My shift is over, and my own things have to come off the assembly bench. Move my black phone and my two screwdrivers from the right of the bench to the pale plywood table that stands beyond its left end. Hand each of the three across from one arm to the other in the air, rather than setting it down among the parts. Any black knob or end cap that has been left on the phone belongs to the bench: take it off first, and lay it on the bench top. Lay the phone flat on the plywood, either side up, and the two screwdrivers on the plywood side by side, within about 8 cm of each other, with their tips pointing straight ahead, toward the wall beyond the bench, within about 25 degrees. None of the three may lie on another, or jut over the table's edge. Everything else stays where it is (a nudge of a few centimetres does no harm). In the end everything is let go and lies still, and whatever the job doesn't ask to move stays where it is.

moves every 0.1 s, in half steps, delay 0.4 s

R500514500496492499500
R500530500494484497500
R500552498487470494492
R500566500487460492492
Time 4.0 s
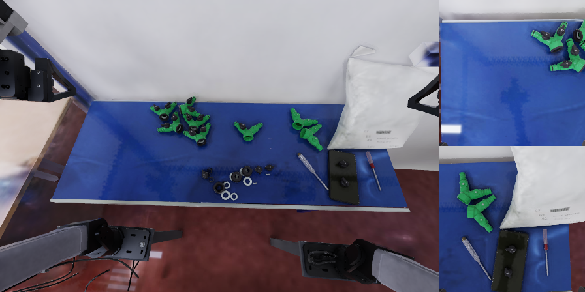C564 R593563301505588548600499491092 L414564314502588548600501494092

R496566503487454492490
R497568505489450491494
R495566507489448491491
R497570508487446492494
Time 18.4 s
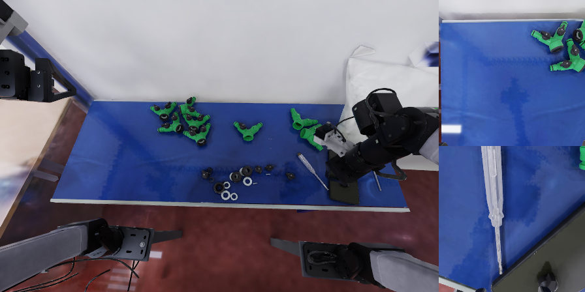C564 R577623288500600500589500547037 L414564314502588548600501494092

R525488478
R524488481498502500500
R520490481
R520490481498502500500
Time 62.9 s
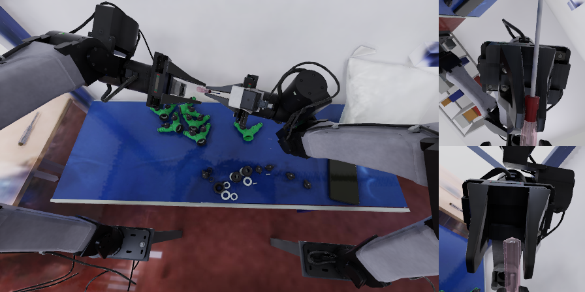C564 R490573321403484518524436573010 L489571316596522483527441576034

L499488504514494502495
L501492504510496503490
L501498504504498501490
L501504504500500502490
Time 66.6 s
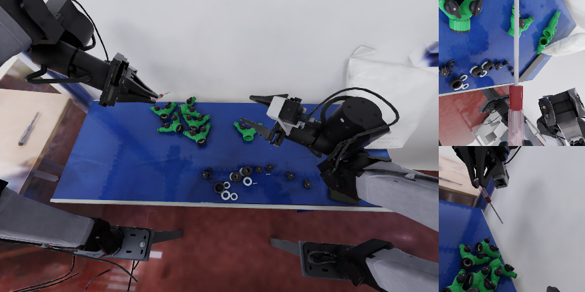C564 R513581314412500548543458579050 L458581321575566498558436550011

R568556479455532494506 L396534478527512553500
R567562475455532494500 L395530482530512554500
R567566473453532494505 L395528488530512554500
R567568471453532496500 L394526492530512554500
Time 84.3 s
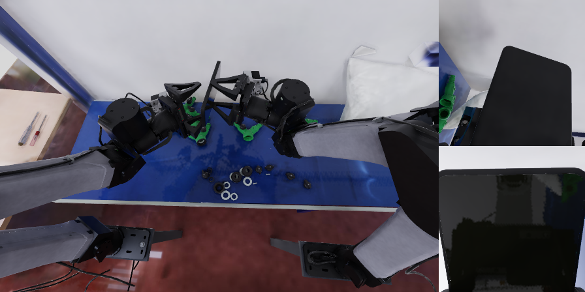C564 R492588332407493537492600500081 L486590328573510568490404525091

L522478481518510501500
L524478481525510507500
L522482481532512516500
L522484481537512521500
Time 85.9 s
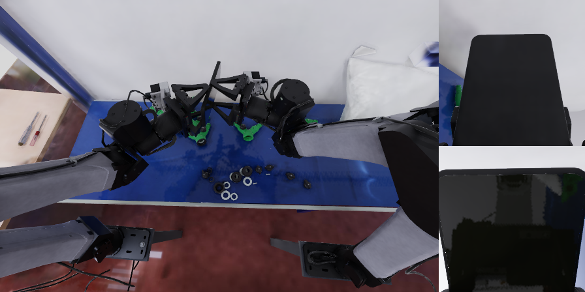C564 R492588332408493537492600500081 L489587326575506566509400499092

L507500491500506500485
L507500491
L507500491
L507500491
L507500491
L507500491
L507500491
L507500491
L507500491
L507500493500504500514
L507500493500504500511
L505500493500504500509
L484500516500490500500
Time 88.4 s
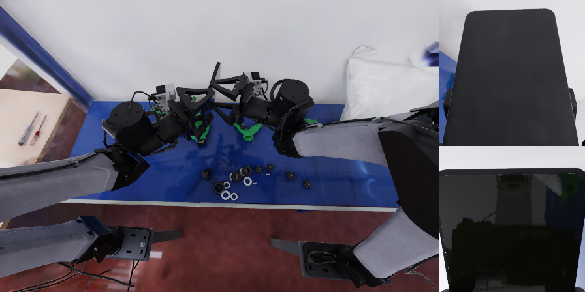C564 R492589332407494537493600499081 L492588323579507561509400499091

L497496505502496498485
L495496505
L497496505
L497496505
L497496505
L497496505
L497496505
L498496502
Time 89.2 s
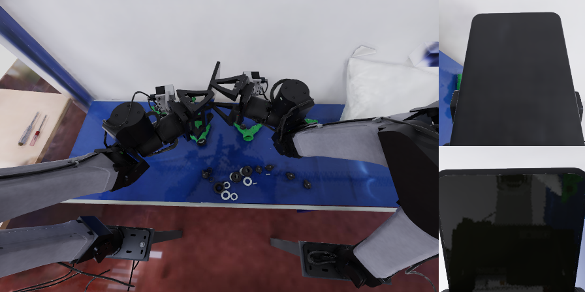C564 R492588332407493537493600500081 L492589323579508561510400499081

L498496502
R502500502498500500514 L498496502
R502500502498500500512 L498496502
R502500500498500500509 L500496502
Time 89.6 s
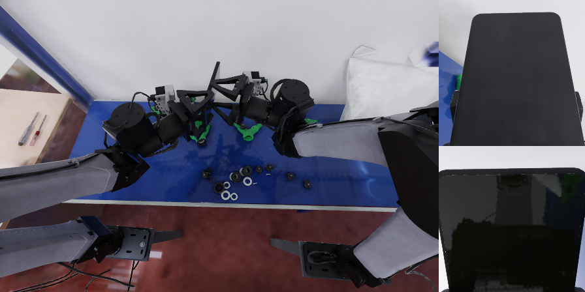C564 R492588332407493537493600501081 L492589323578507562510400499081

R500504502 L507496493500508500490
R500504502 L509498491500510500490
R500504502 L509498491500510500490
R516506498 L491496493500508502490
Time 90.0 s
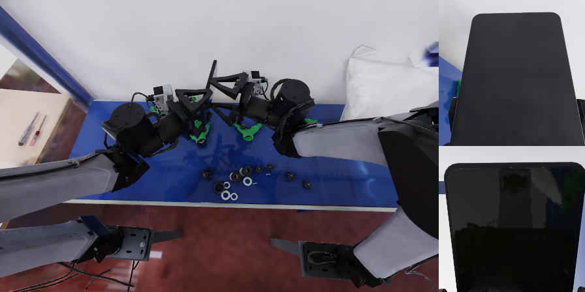C564 R492588332407492537492600501091 L491589325576507565510400500081

R530508496 L473496494498506502490
R553510489 L448498487495498509490
R571502486 L430500475494494517490
R580488481 L424502462491490523490
R578476477508496503500 L422514458488488530490
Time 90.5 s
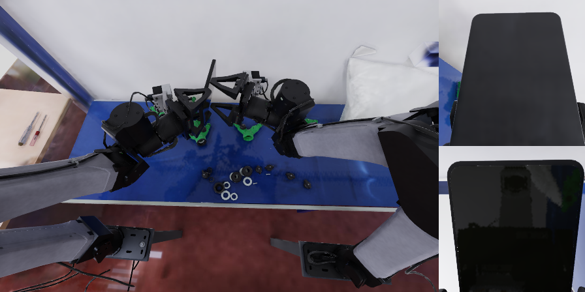C564 R492588332407493537492600500091 L490589325576507565509400500081

R569474472510494503500 L421536456481484537490
R565480471508492503500 L417554457474480542490
R551484473506492501500 L428562463473482540490
R529484478506492501500 L422562464474478542490
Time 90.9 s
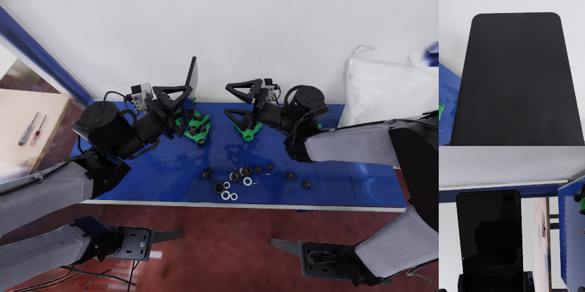C564 R503593331409496540494600496091 L478584324571509570512401501081

R512482482506492501500 L416558463474476542490
R504484485506492501500 L423544466477478538490
R504486487504494501500 L418530465481478537490
R505486489504496499500 L414522463481476539490
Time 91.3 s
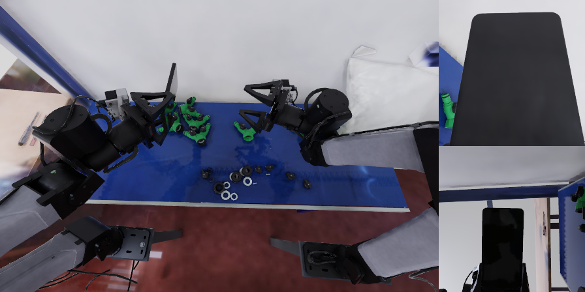C564 R512592329409495540493600497091 L467585318563521575524403508081

R505488491 L423512466485480536490
R505490493 L418508463485478536490
R504498497 L414512459483478539490
R502504500 L420514461483480535490
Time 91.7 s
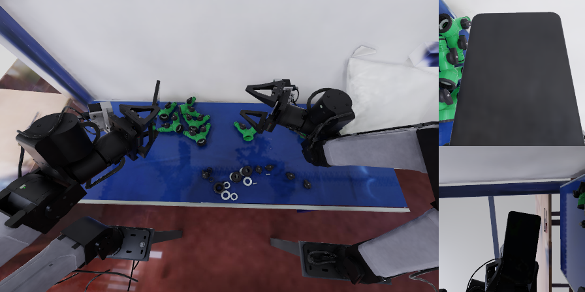C564 R513591328408494538492600498091 L456592313549538578536409521081

R502506500 L417512457483480537490
R500506500 L415514453481480537490
R500504502 L408512448481478539490
L404510447481476541490
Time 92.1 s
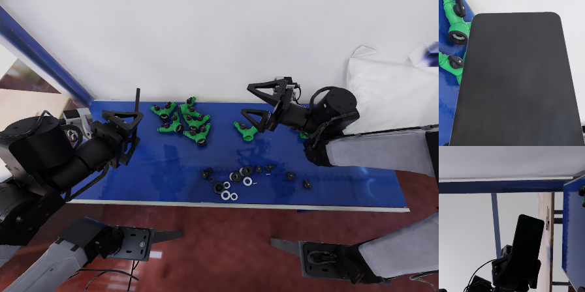C564 R513589327407493537492600500091 L443593309532549581546417532081

L405510444479478541490
L407512442477478541490
L407512442477478541490
L409510440477478541490
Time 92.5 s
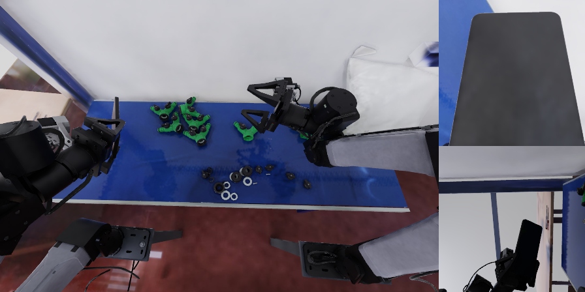C564 R513589327407493537492600499091 L432594305517557581551425542081

L409508440477480539490
L411506440477480539490
L413504441477482539490
L420504444477484539490
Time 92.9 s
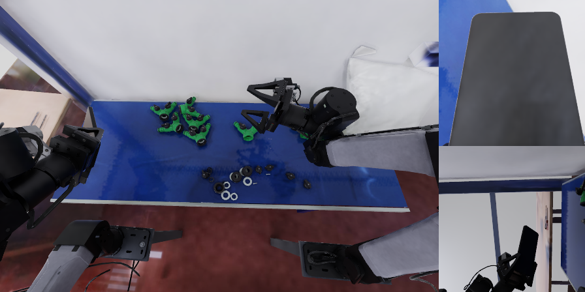C564 R513590327407493537492600499091 L415596299492564577555439556081

L420504444477484539490
L420508446475484538490
L418512449475482538490
L419518455475482536490
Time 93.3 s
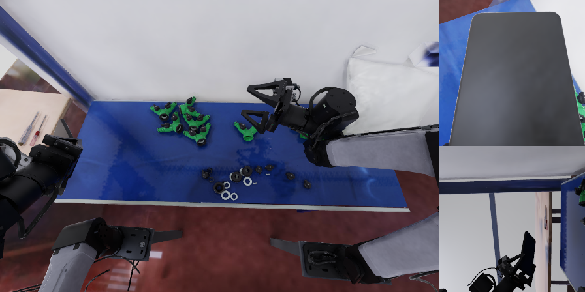C564 R513590327407494537493600499091 L402598293473566570555451568081

L416520461475482536490
L412516466477482536490
L410516474477480538490
L408514478477480538490
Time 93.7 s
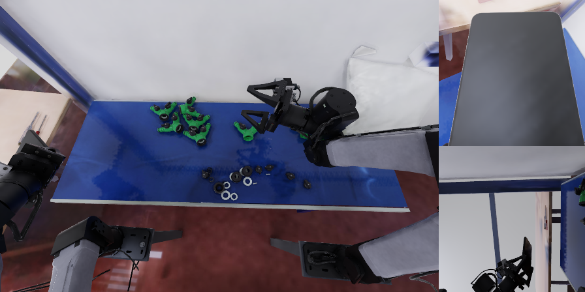C564 R513590327407494537493600499091 L389598286454566560552465578081

L407514487481482537490
L401510487483482535490
L402506491487482534490
L403504497490486530490
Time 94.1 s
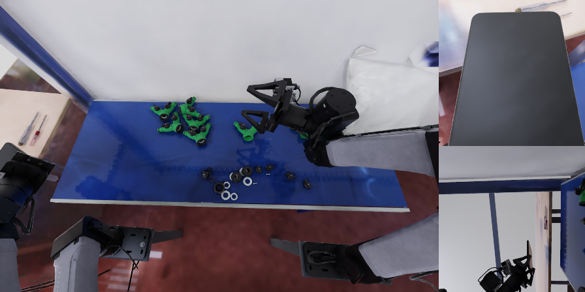C564 R513590327407494537493600499091 L376603282438563547546481587081

L403502501494490527490
L403500501497494523490
L406500505499498518490
L409500515502504514490
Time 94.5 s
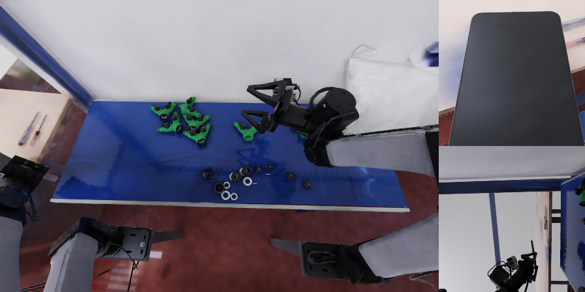C564 R513590327407494537493600499091 L362609280427559535539494592082

L412498522501508508490
L407488529503510506490
L427468530505510509490
L433468527503510508490
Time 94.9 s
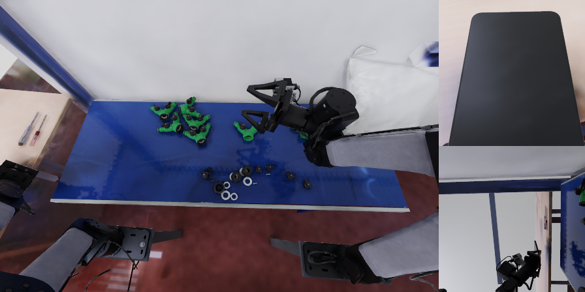C564 R513590327407494537493600499091 L347615278423558525531500595082

L442482522500510500490
L442496518497508494490
L460496516497506494490
L476504513497508494490
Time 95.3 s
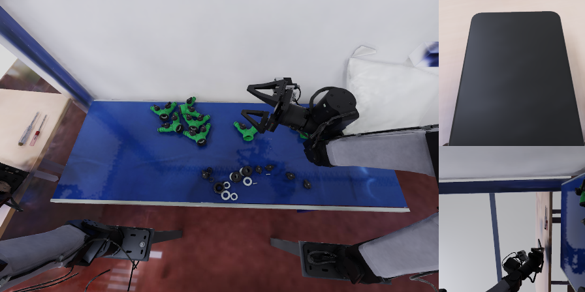C564 R513590327407494537493600499091 L335618279423559526532500595081

L486512512497508492490
L485518510497506490490
L487516510497506492490
L485510510497506494490
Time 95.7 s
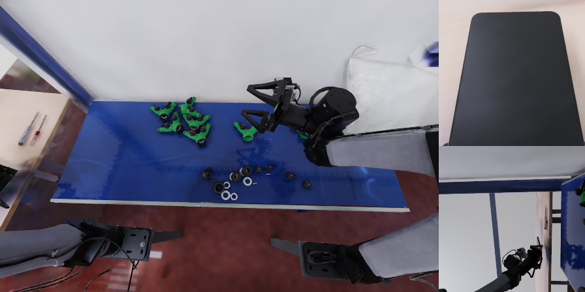C564 R513590327407494537493600499091 L328619280424560526532500595081

L485506508497506494490
L485506508497504494490
L485506510497504494490
L491504509499506494490
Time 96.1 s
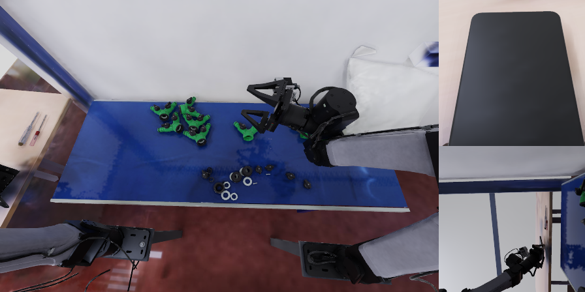C564 R513590327407493537493600499091 L327623281427564525533500594081

L493502507499506496490
L497500506499504496490
L497500506497504496490
L497500506497504496490
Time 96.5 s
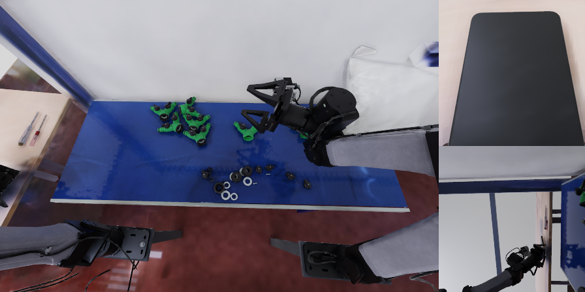C564 R513590327407493537493600499091 L325624281428565525533500594081

L497500506497504496490
L501502506497504496490
L505504503499504494490
L506506501499502494490
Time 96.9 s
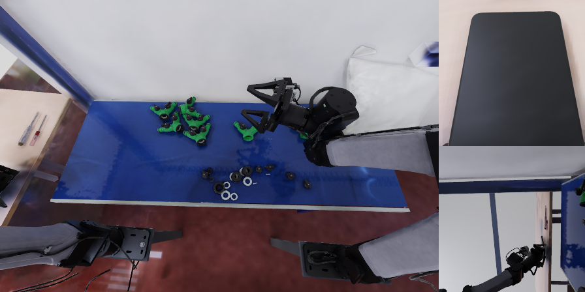C564 R513590327407493537493600499091 L324624281428565525533500594081

L504506501
L502504500
hold
hold
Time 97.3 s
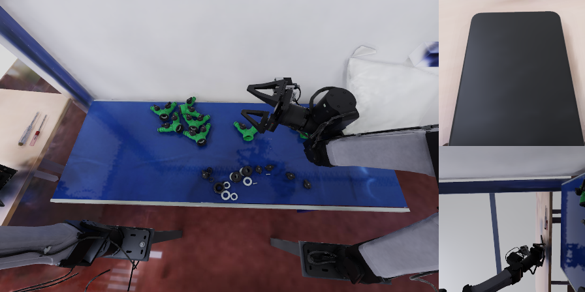C564 R513590327407493537493600499091 L324623282429565526534500594081

hold
L500500500500500500514
L500500500500500500511
L500500500500500500509
L506506497
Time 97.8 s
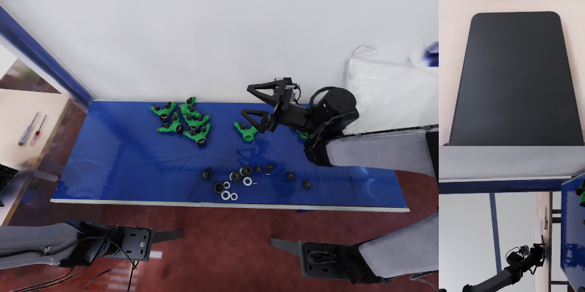C564 R513590327407493537493600499091 L324624282430566526535500594081

L506508497
L506508497
L508494497500500502500
L510478497501500506500
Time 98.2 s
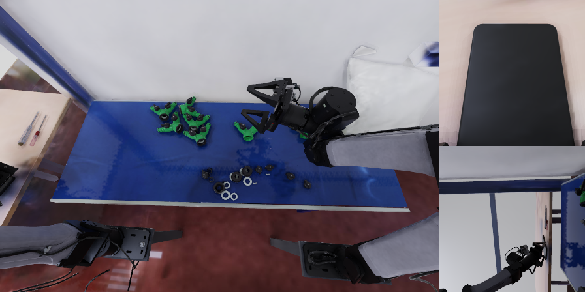C564 R513590327407493537493600499091 L323623282429566526535500594091

L527462490504500512500
L542446484506500517500
L561450477507500519500
L568462479507500519500
L572476480504500516500
L574480484504500514500
L570478492501498510500
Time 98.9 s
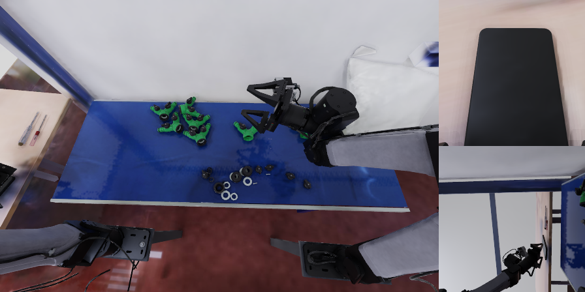C564 R513590327407493537493600499091 L327618280426561528535499594091

L562482493501496506500
L553494489498494500500
L542516480497490494500
L537524479495490491500
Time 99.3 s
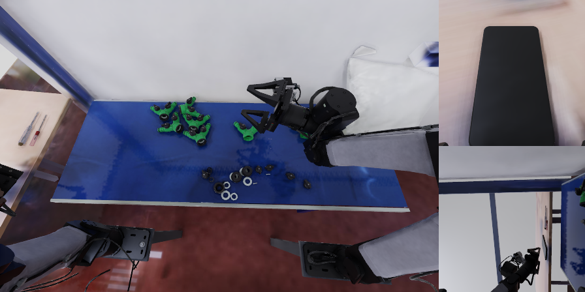C564 R513590327407493537493600499091 L338613278422554532537499593091

L536524481495490491500
L536518485495492493500
L534516483497490492500
L532520481497490492500
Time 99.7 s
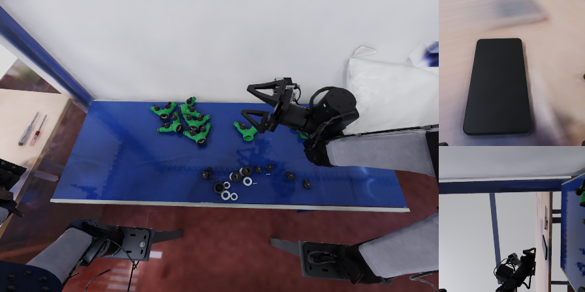C564 R513590327407493537493600499091 L344607279419548534539499592091

L530522482495490491500
L530524482495490491500
L526522482495490493500
L520520481495490495500
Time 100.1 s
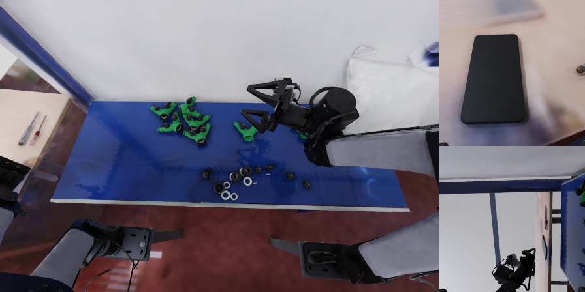C564 R513590327407493537493600499091 L348606280420548534539499592091

L515522480495490495500
L513524480497490492500
L512524482497492494500
L512522484497492494500
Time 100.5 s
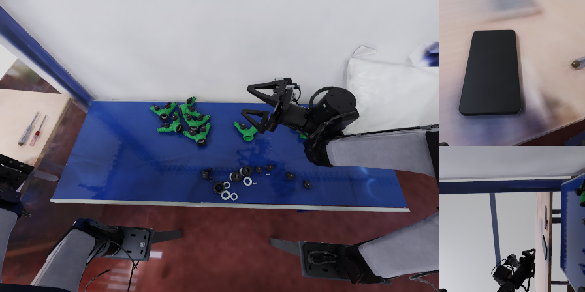C564 R513590327407493537493600499091 L350606280420549534539499592091

L512520484497492494500
L508514487497494496500
L505508491
L501506494
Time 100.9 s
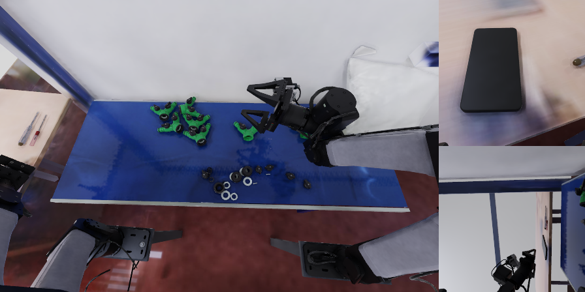C564 R513590327407493537493600499091 L351607279420550533538500593091

L502504498
hold
hold
hold
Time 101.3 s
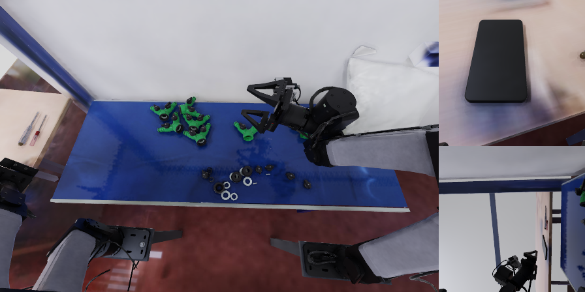C564 R513590327407493537493600499091 L352609277420552530535500594091

hold
hold
hold
hold
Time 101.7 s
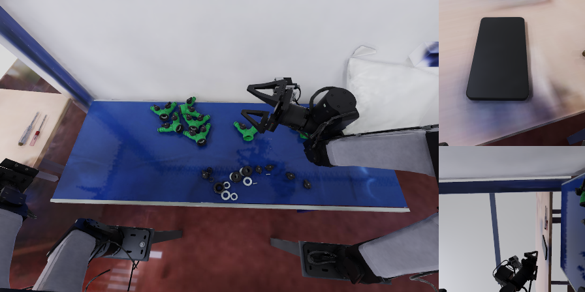C564 R513590327407493537493600499091 L352609277420552530535500594091

hold
hold
hold
hold
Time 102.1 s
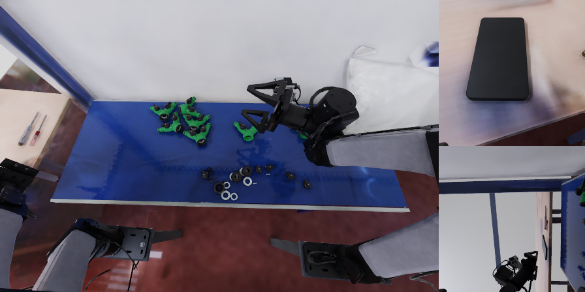C564 R513590327407493537493600499091 L352609277420552530535500594091

hold
hold
hold
hold
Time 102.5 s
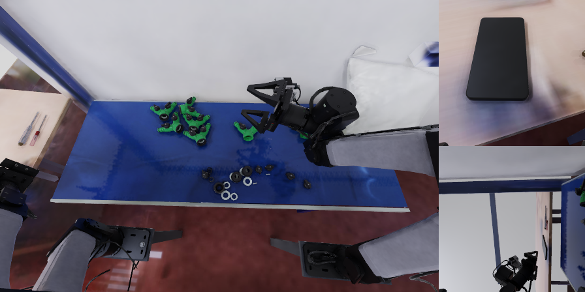C564 R513590327407493537493600499091 L352609277420552530535500594091

done
